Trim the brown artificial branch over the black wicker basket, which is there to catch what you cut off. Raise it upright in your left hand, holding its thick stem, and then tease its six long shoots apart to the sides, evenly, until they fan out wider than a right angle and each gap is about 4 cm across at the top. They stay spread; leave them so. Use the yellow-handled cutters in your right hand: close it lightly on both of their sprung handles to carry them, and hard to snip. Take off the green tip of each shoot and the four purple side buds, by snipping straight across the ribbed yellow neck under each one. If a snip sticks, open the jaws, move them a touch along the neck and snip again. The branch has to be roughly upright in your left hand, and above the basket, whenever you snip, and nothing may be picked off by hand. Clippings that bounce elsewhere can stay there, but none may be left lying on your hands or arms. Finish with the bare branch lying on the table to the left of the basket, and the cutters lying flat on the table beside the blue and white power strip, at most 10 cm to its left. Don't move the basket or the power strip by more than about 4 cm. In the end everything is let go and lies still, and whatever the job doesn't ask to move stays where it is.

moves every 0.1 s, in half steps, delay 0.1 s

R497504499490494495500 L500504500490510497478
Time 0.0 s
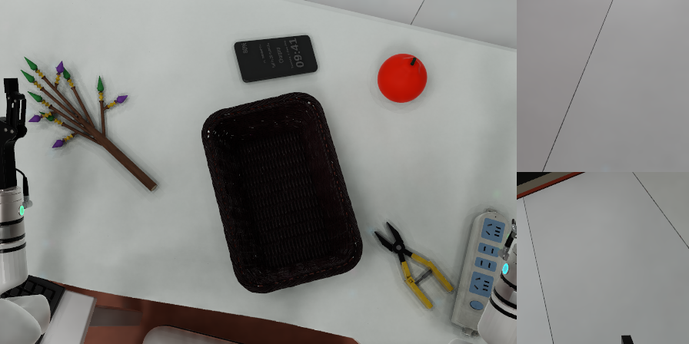C575 R596675304524444579593535497062e567672222 L408691331498460592595470489062e424676239

R499504498490494495500 L502502499486506496478
R504498494484492491500e611444515 L502508495477504500486e491498363
R502496493481486488500 L509512497466510493500e469484342
R504504486478486484500 L512510492458514483500e462472342
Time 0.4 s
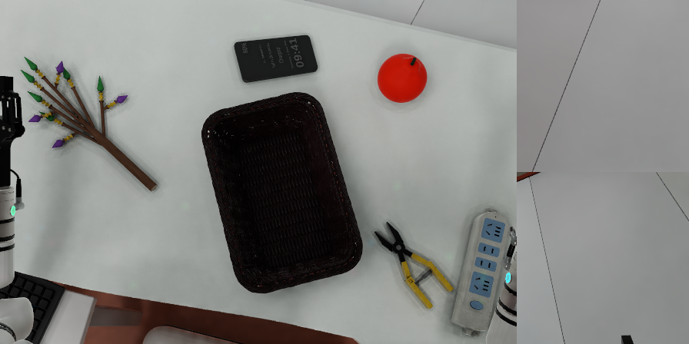C575 R595677303515452587595530500062e580666223 L407691332504470595595471487040e424675225

R498514482478486486500 L530518488454516478500e462462365
R495518479478486486500 L518524485458512489500
R491526474476486485500 L509524490460508495500
R492528471478486484500 L516522492463508496500
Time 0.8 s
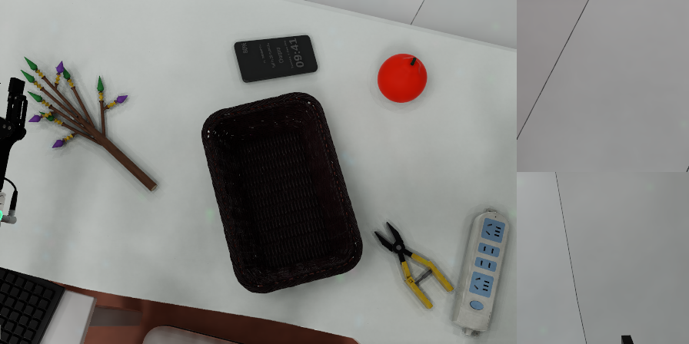C575 R592682298501468595598521506062e591658222 L413694331513499599588455488040e415669205

R491532469478486486500 L520524491463508496500
R488538464476486487500e532472476 L518526492461508497500e412448484
R487542462476486485500e529472475 L523524492461506497500
R490544459476486485500 L523524492461504497500
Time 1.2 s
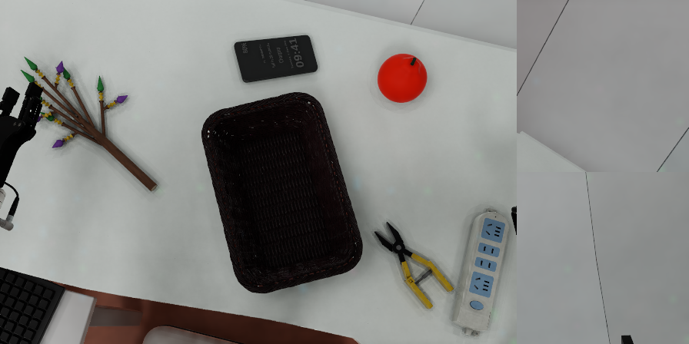C575 R589690292488483598598512514062e597652219 L418699329518525595585448497040e400659202

R488548458475486488500 L527524493463502498500
R485548457475486488500 L530524494463500498500
R483548457476486487500 L532524493463498496500
R483548457476486487500 L530524496461498498500
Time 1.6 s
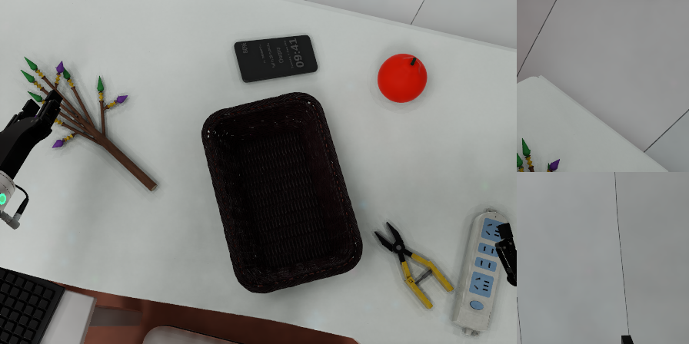C575 R585700283477503597597507523062e600648217 L424705328519549585583446513040e384650213

R483550457476486485500 L530524496462496500500
R484548459476484485500 L532522495465494502500e482492601
R484546461476484487500 L534522495465492502500e501504601
R484546461476486487500 L534522495465490502500
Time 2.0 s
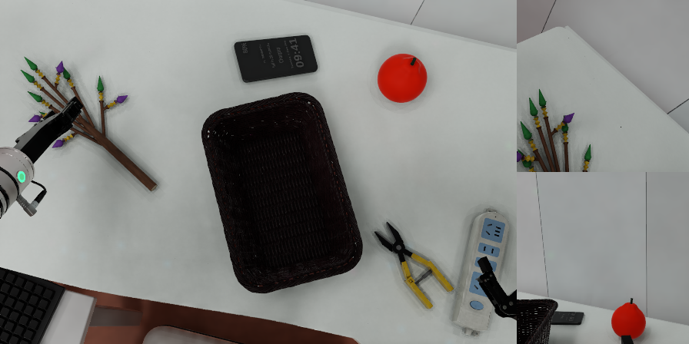C575 R582710274468522592595502533062e602644218 L430711326515571569582452531040e379646233

R483544463476486487500 L533518497467490503500
R484544465476486487500 L531518498467488503500
R487540469478486486500 L527518499468486505500
R488538470478486486500 L529518498468488507500
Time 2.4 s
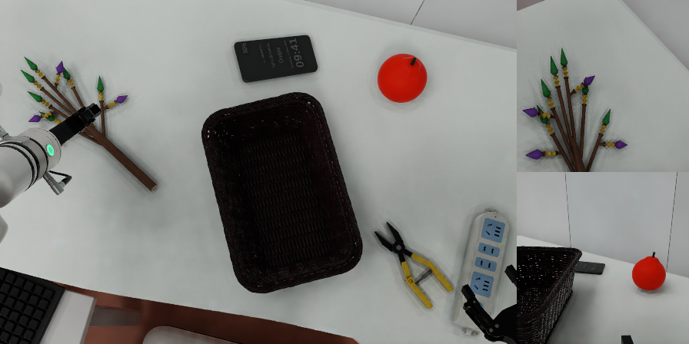C575 R578720266462541583591499542062e603640221 L435715325507586551579465550040e384646253

R494522483487490492500 L521508499482494504500
R496516489487490494500 L519506500484492503500
R495522485484490491500 L511514494479488505500
R494518489486492490500 L519508500482490504500
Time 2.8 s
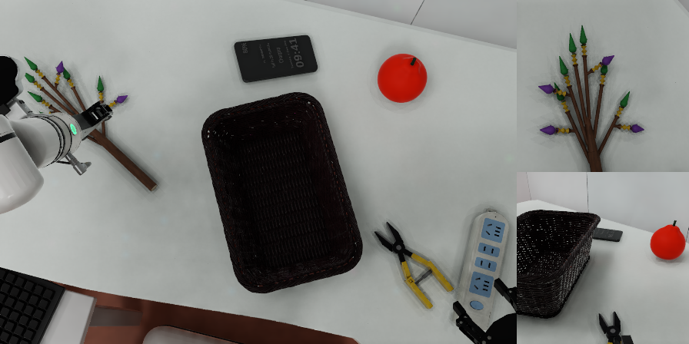C575 R577725262459552575587499549062e603637225 L437718324500593537576476560040e392646266

R495516491487492492500 L514508497482490504500
R499514492487492492500 L512510498483492506500
R498512494489492493500 L510508499485492505500
R499510496489492493500 L509506497487494505500
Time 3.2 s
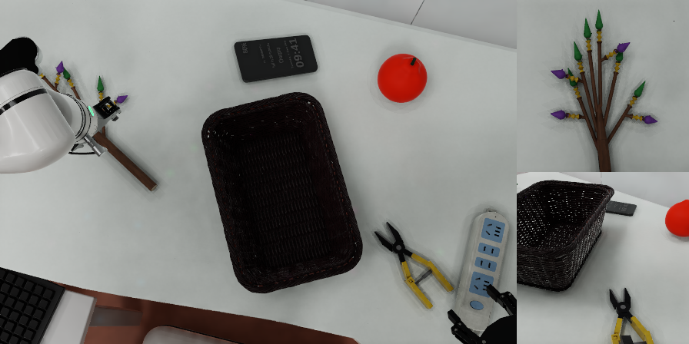C575 R576728260458561567585499553062e602633230 L439720324494596526573486567040e400645274

R499506498494496496500 L508502497492496503500
R500506500492494494500 L508504499489494504500
R499510496487492492500 L505510496483490506500
R500510500487490492500 L508508499481490507500
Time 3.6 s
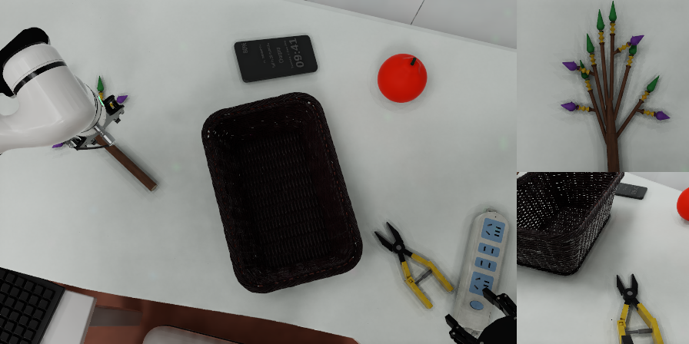C575 R575731259458568560582500557062e601630234 L439722324489598516569495572040e405644279

R501504502492494494500 L508504497489494504500
L506498500
hold
hold
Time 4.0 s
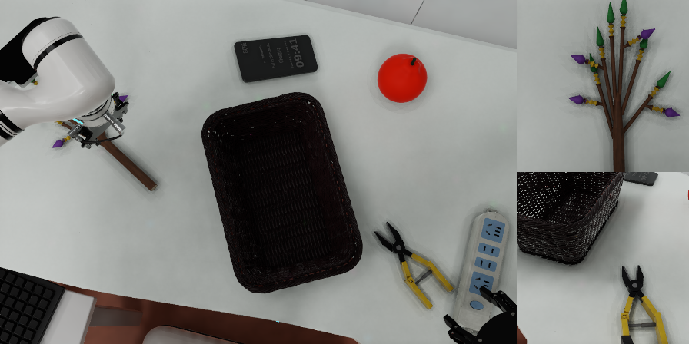C575 R575731259458571557580500560062e599628238 L440722323487599511567500574040e409643281

hold
R489516512 L499520498493500492500
R477534525500498500500 L497538497486500484500
R466540531 L492560496483496482500
R469538528 L494570496486496484500
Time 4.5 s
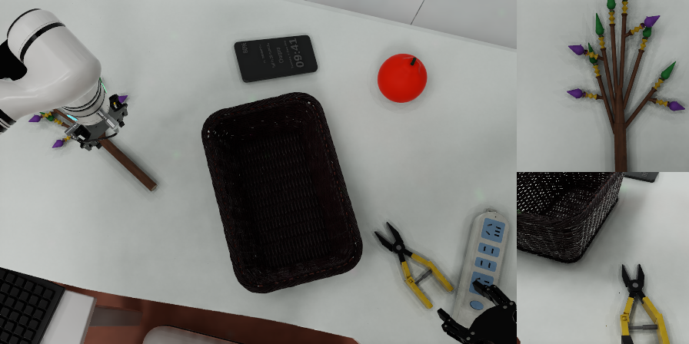C575 R572736263458571556580499560062e597630239 L439729324495600504567500574040e409645280

R479526518 L498550494492498490500
R480526515 L497546497
R481528517 L500552500
R478528516 L496552495
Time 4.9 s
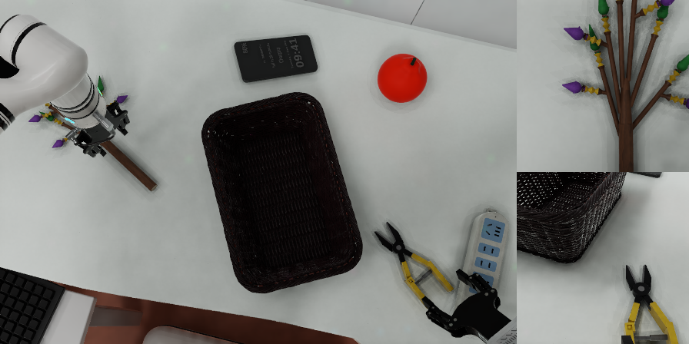C575 R569742267458571556580499560062e594635240 L438741323500600500567500575040e411648279

R486518507 L499530496
R489516506 L497524499
R491516505 L498526501
R489516506 L499526498
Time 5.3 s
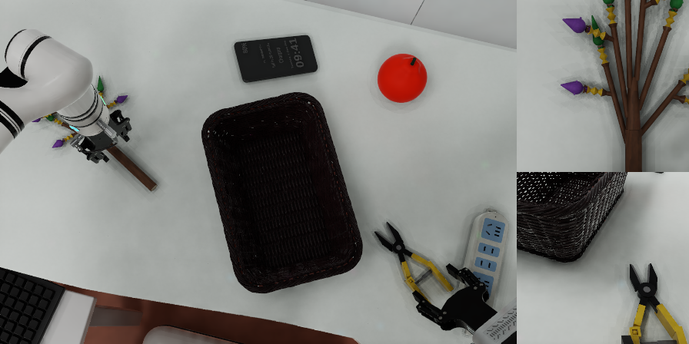C575 R567745269458571556580499560062e593637241 L438746323500600500566500575040e412650278

R491514503 L502520499
R491512505 L502516499
R493510504 L503516501
R492508503 L501514502
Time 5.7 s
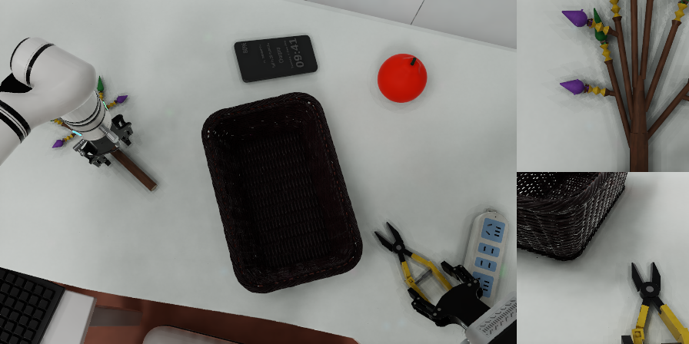C575 R566747270458571556580499560062e592639241 L438749323500600500566500575040e414651278

R492508503 L500514500
R492510503 L500514500
R494506502 L502510499
R496504499
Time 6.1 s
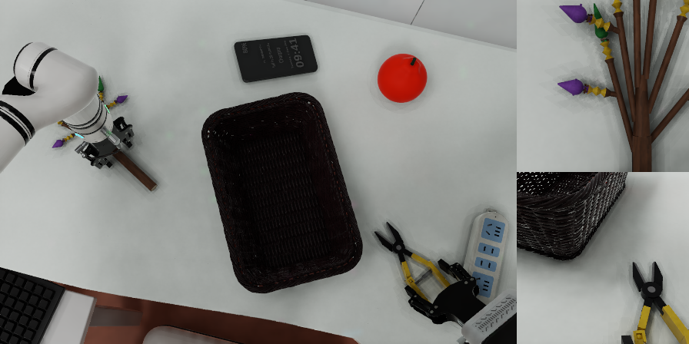C575 R565749270458571556580499560062e591640241 L438752323500600500566500575040e415652278

hold
hold
hold
R497500499501500502484 L501500502500500500460
R498500501500498500484 L500500500500500500460
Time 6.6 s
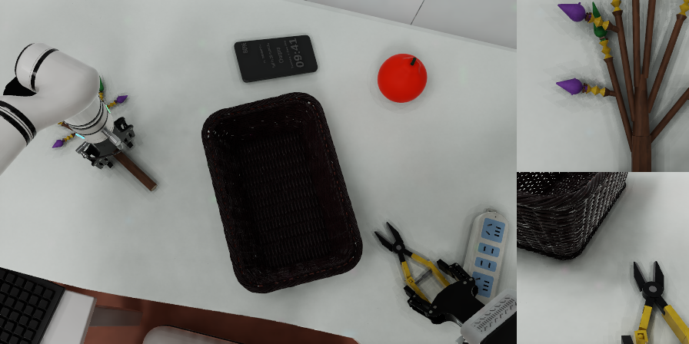C575 R565749271458571556580500560053e591641241 L438752323500600500567500575021e415652278

R497500499500498500490 L500500500500500500473
L500500500500500500487
L500500500500498500487
L500500500500500500487
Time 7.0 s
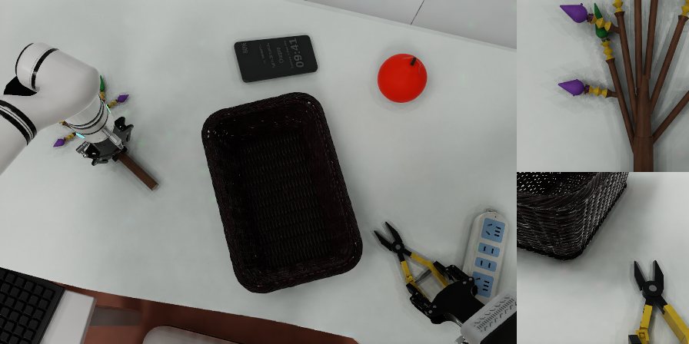C575 R565749271457571556579500561050e591641241 L438752323500600500566500575014e415652278

R500500500500500500507
hold
R502484499504496499500 L504484499499514492490
R503468501508490499500 L509466497500528483490
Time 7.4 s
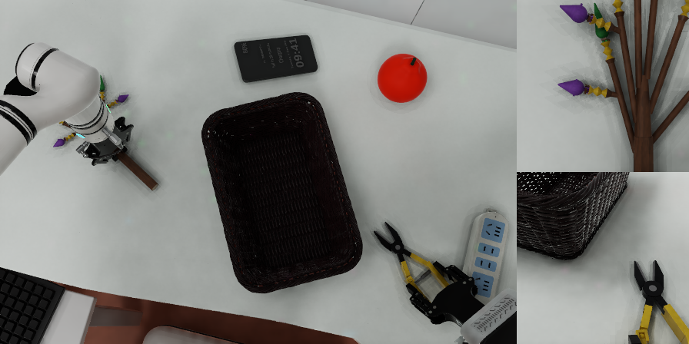C575 R565748270457571556579499562050e592640241 L439751323502600500571498571014e413652277

R508458506512488498500 L511456496502532480490
R511458507513490495500 L514454493502532480490
R512456504511490496500 L526450491504532480490
R512454504509490497500 L530448490504532480490
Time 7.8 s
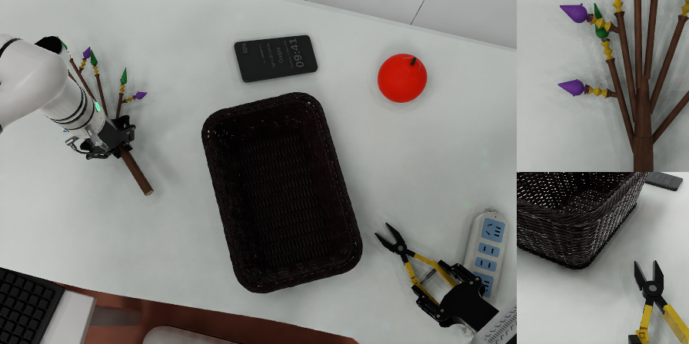C575 R566739270453567558572492569050e594636241 L445740321519598499586484548014e406650275

R513454508511488496500 L537448485505532479490
R513454508512488498500 L542448486508530480490
R513452508511490496500 L545448482508532480490
R513452508511490496500 L547446484510532480490
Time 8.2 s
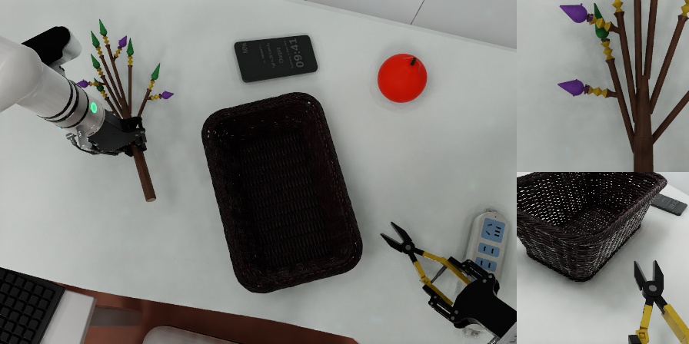C575 R568731270450564558567486573050e596631241 L453730318531595499591470528014e401648273

R510450509512488498500 L551448482512532479490
R510450509511488496500 L552450480512530481490
R506450511511490496500 L552450480512530481490
R504450511511490496500 L552450480514530480490
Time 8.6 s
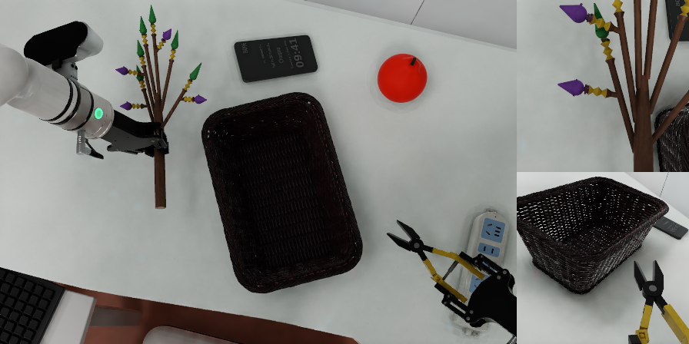C575 R569722271446561558560479577050e597625241 L464720315544590499590456503014e399648271

R502450512511488496500 L552454480516530480490e497514486
R500450513512488498500 L554456479516530478490e502516487
R496450514512490498500 L556460479516528478490
R494452513511490496500 L554462479518528479490
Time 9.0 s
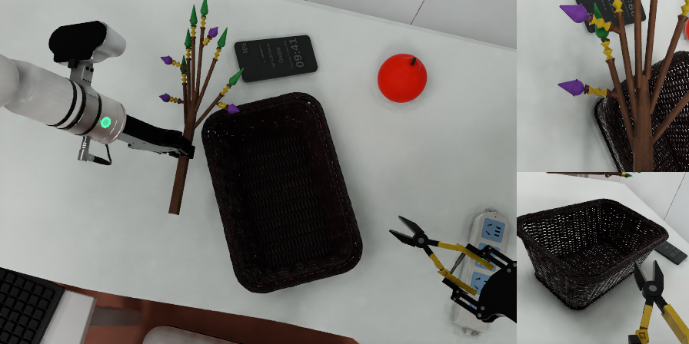C575 R568713272442557558553473580050e597619242 L475711311557582498580444478014e398650269

R490452514511488496500 L550464481520526478490
R488452515512488498500 L549466481520526478490
R484452516512490498500 L547470482522524478490
R484454514511490496500 L547472482522524478490
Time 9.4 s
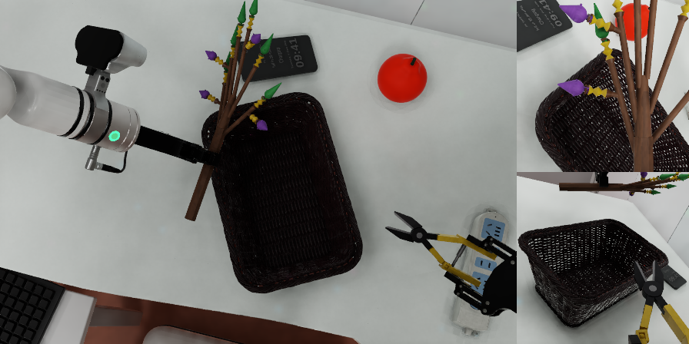C575 R565704274438554557546465582050e596613243 L485704307568573498564439453014e399654266

R480456515511490496500 L543478483523522480490
R478456516512490498500 L541478484524522479490
R476458517510488499500 L537482485524520477490
R476460517509488497500 L533484486524520477490
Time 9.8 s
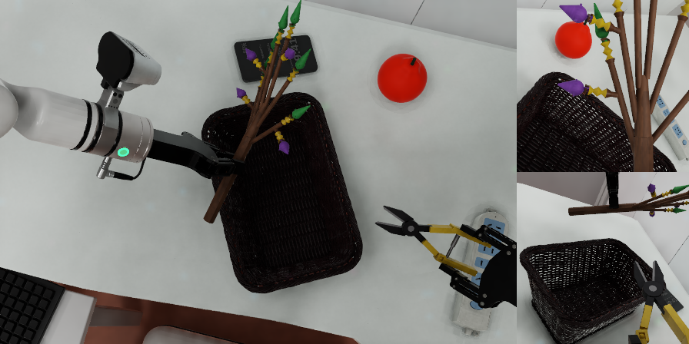C575 R560695277434551556538458583050e594606245 L494700303579561498542442430014e400658261

R472460516511490496500 L528488488524518479490
R471462514512490498500 L526488489526518478490
R471466514512488498500 L522492490526516478490
R469466515511488496500 L520494491526514478490
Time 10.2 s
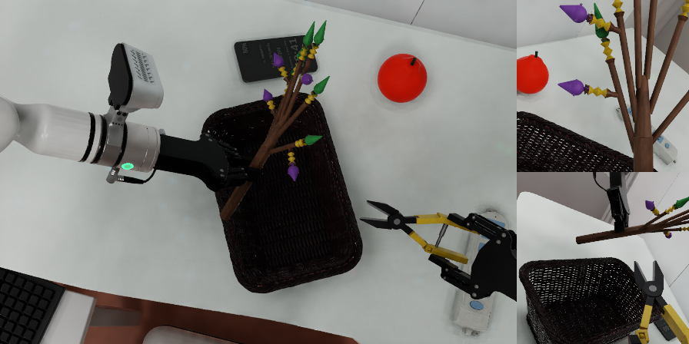C575 R555689279431549554531452582050e592601246 L499698301586550497525453416015e403662257

R465466516511488496500 L518496492526514478490
R467470516512488498500 L514498493526514478490
R469474513510490499500 L510498492526512478490
R472478510509490497500 L508498493523510480490
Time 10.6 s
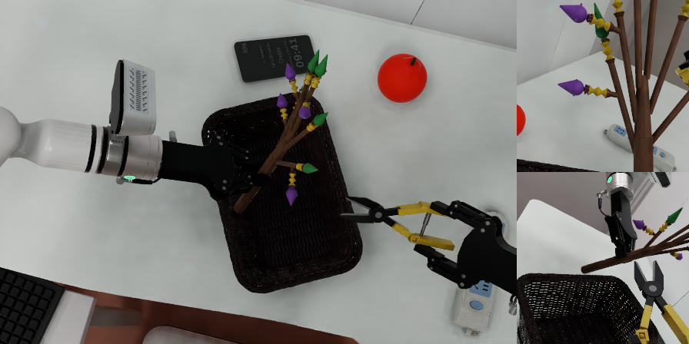C575 R548683281428546552522445580050e589597247 L502698300593536497508472404015e406667253

R480484509508492497500 L507498496514506487490
R484486508506494500500 L505498496514504487490
R483488506506494500500 L503498497518506485490
R483490506506494498500 L501500497513504489490
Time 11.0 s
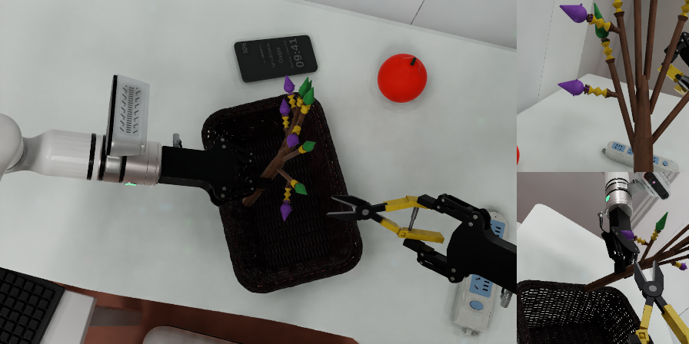C575 R545681282426545550518441579050e588595248 L502698299596528497502484401015e409669251

R485492505506494498500 L504496499511504490490
R486492503506494500500 L504496499515504488490
R486494503506494500500 L502496499517504488490
R484494503506492500500 L501496497518504485490
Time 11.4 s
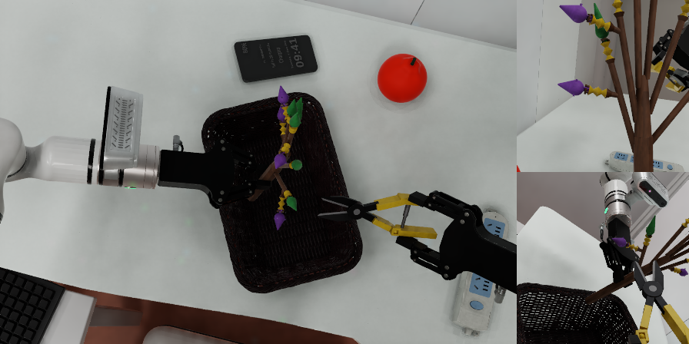C575 R542680283425544549515438577050e587595248 L502698299598522498499494400015e411670251

R488494502504494499500 L504496499513504489490
R492494503 L504494499502502495490
R499498503 L502492499
L500496500
